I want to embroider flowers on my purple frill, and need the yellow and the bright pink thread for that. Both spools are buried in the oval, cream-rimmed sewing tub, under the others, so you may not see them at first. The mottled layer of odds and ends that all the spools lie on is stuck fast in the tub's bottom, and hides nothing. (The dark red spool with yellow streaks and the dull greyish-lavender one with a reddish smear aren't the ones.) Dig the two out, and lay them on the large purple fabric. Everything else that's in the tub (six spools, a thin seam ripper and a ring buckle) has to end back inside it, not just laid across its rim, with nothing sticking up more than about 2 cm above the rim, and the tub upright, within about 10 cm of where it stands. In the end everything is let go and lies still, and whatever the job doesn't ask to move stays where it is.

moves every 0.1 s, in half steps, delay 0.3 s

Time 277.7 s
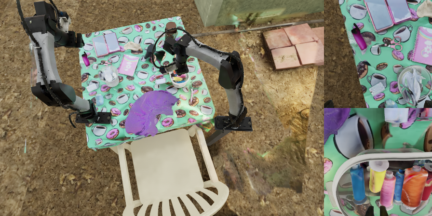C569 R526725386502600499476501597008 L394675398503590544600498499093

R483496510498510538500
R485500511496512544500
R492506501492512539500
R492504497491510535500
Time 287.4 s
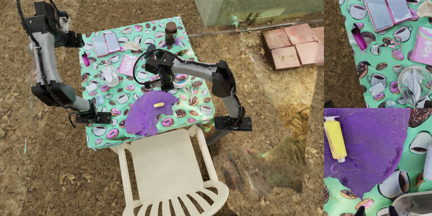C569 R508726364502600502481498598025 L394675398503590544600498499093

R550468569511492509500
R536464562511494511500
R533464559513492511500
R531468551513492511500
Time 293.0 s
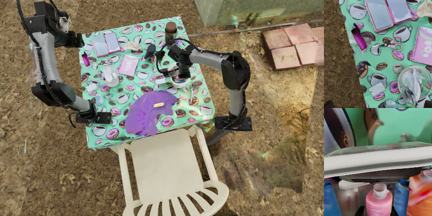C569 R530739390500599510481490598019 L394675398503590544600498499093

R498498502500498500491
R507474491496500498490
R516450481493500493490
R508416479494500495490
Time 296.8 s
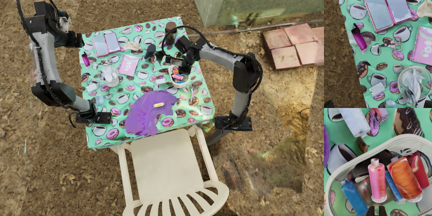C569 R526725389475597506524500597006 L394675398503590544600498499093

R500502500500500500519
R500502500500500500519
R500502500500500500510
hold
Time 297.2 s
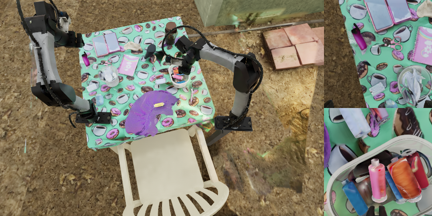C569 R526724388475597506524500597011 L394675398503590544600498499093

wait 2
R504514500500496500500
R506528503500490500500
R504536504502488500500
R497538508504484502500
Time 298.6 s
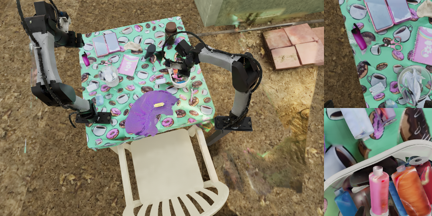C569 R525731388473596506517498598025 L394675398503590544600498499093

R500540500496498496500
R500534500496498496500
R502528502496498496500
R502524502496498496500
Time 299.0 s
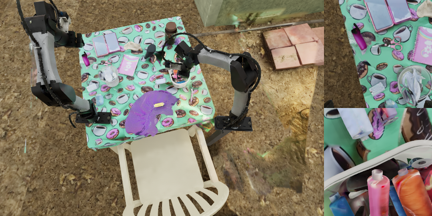C569 R525734389473596506517498598025 L394675398503590544600498499093

R502522502496498496500
R502522500496498496500
R502522500496498496500
R502518500
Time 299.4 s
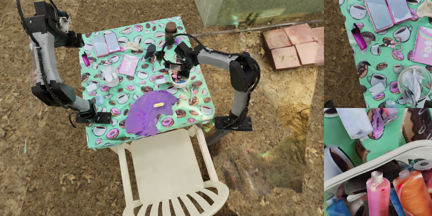C569 R525735389473596506517498598025 L394675398503590544600498499093

R502510502
hold
hold
hold
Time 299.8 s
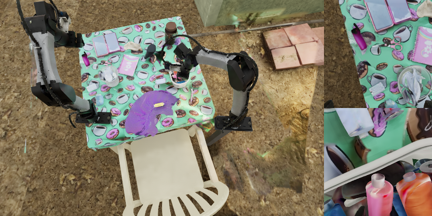C569 R525738388475597504517500599025 L394675398503590544600498499093

hold
hold
hold
hold
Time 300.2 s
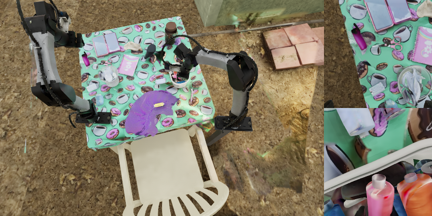C569 R525738388475597504516500599025 L394675398503590544600498499093

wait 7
R498498500500500500484
R500498500500500500484
R500500500500500500490
R502500500500500500491
R500500498500500500491
hold
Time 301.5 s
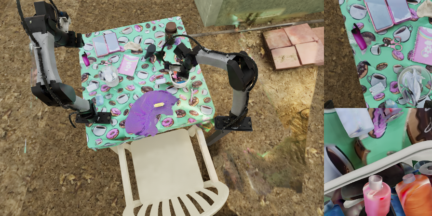C569 R525737389474597505516500599018 L394675398503590544600498499093

R515478489496500496490
R532454483493500491490
R531418489496500496490
R528388499504500502490
R522402500505500507490
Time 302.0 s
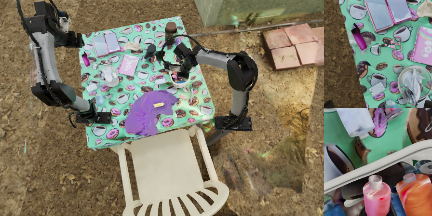C569 R526737388476597503516501599018 L394675398503590544600498499093

R517432494
R515470487
R513490487
R511490491
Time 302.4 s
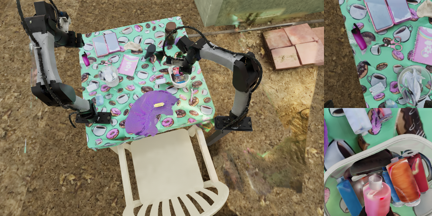C569 R528724390473596506516499599018 L394675398503590544600498499093

R509490493
R507490495
R506490497
R504490498
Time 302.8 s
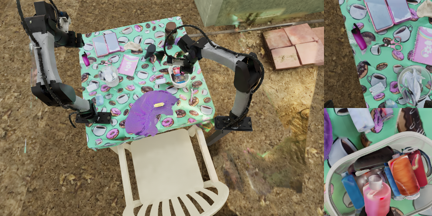C569 R528724388474597504516500599018 L394675398503590544600498499093

R502494498
hold
R500506498
R500506498
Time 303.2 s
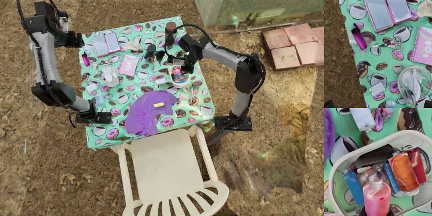C569 R529722388474596504516500599018 L394675398503590544600498499093

R500506498
hold
hold
hold
R488502481499494492490
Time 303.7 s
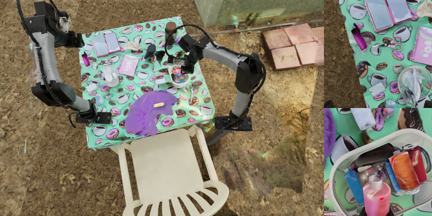C569 R529722388474597504516500599018 L394675398503590544600498499093

R478504462496486484490
R461502444496478478490
R446504437496474474490
R457510448498478474490
R460512452499480472490
R460512454501478472490
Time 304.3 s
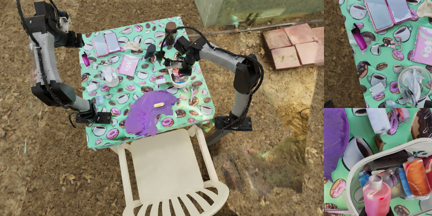C569 R524721382478598501507500600018 L394675398503590544600498499093

R462510460502480474490
R454518457504478476490
R452526459504476474490
R457528470504480478490
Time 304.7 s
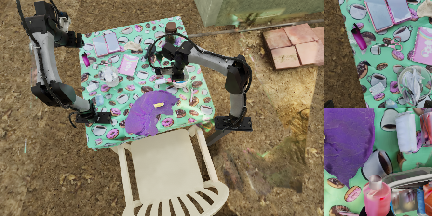C569 R515721373487599499493500600018 L394675398503590544600498499093

R458544472506484482490
R462556472505490486490
R466554479505492490490
R470568481505496492490
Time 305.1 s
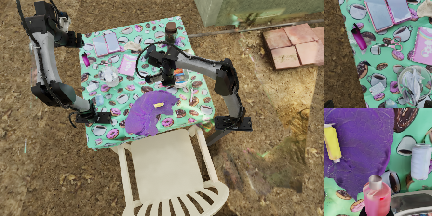C569 R505723367493600500481499598018 L394675398503590544600498499093

R475578484503500492490
R485574489503504494490
R495576493503504492490
R502570496503504490490
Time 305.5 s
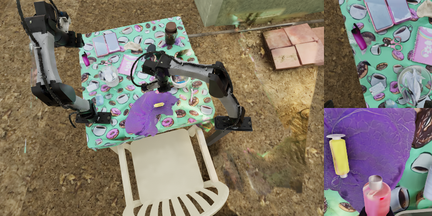C569 R500730362497600500475500597018 L394675398503590544600498499093

R500558502503504492490
R498552502503502494490
R500544502503502494490
R500540500503502494490
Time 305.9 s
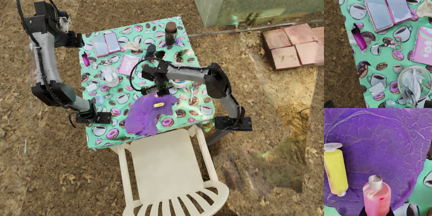C569 R500739360499600499476501597018 L394675398503590544600498499093

R500534500503502494490
R502532500503502492490
R504528500501502492514
R504528498501502492512
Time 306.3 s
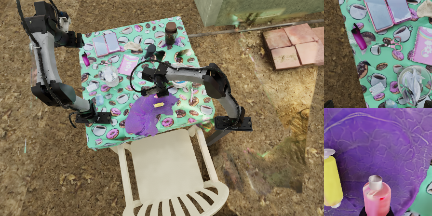C569 R499741360498600500476500597018 L394675398503590544600498499093

R504526498501502492509
R504526498501502492500
R504522498503502492500
R502512500
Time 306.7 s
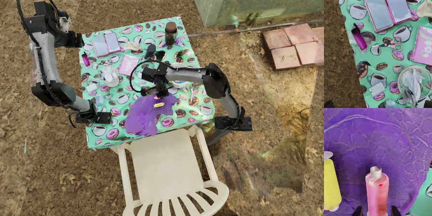C569 R499742360498600500476500597030 L394675398503590544600498499093

R512476499501500494500
R522446496497500492500
R505420533500500498500
R485402569503500508500
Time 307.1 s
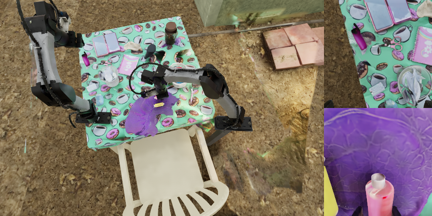C569 R500745360502600500477500597030 L394675398503590544600498499093

R483422593507498515500
R502460601507498511500
R517492594506496505500
R510504561504494502500
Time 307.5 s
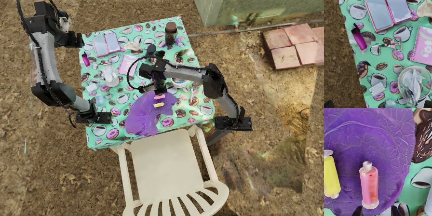C569 R496733365497600503477497597030 L394675398503590544600498499093

R500500558506492505500
R496496558507492509500
R494494562507492511500
R498496562507494509500
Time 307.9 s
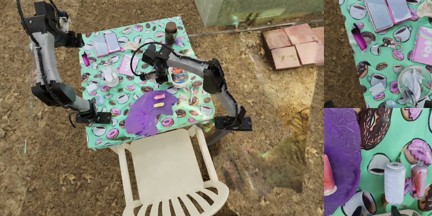C569 R498731379494600505480493598030 L394675398503590544600498499093

R499496556507496509500
R494498544505496507500
R493500533503494506500
R491502531504494504500
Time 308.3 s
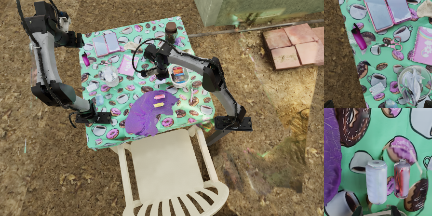C569 R498732386491599508479491597030 L394675398503590544600498499093

R495504528502494504500
R497502528
R499502528
R498500526
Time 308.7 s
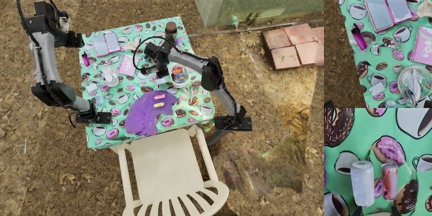C569 R497733391490599509477489597030 L394675398503590544600498499093

R496498520
R497496514
R497494510
R497494510
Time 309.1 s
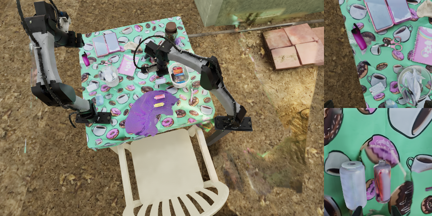C569 R497734393490599509478488597030 L394675398503590544600498499093

R499494510
R499494508
R501494506
R500496504
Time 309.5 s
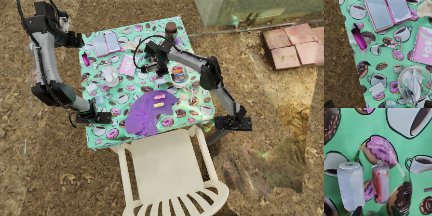C569 R497734394489599510477488597030 L394675398503590544600498499093

R498496500
hold
R500502496
R502502496
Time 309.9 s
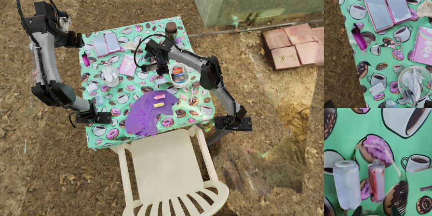C569 R497734395488599510477488596030 L394675398503590544600498499093

R502502498
R502502498
R502502498
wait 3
R502514502
R501528506500498498500
R499538508
R493540513504496500500
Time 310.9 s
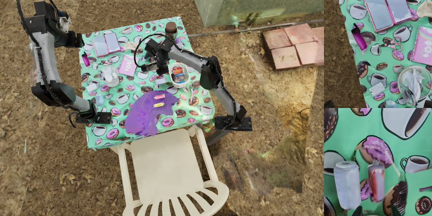C569 R497734395488599509476488596030 L394675398503590544600498499093

R491542515
R491538515
R493532513
R493522513
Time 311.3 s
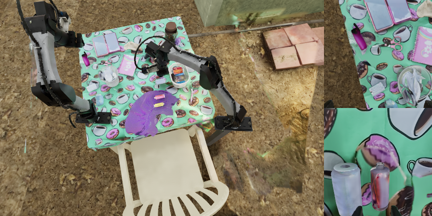C569 R497738394489599508475489596030 L394675398503590544600498499093

R495520514
R495518514
R497522512
R497524510502500500500
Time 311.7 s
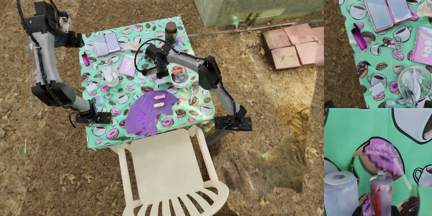C569 R497743395489599508474489596030 L394675398503590544600498499093

R497522510
R497516510
R499510510
R499506510
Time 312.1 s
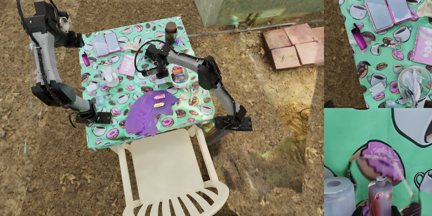C569 R496745395489599508474489596030 L394675398503590544600498499093

R499506510
R499506508
R499506506
R502506504
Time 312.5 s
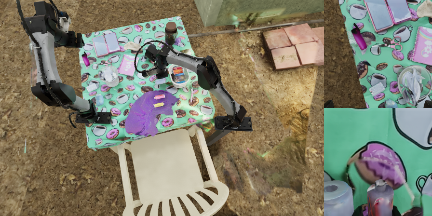C569 R496746395489599508474489596030 L394675398503590544600498499093

R502504502
hold
hold
hold
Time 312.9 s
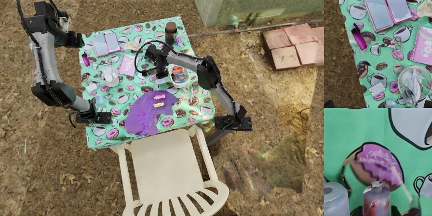C569 R496747396488599509474488596030 L394675398503590544600498499093

hold
R500498500500500500479
R500498500500500500479
R500500500500500500488
R500500500500500500489
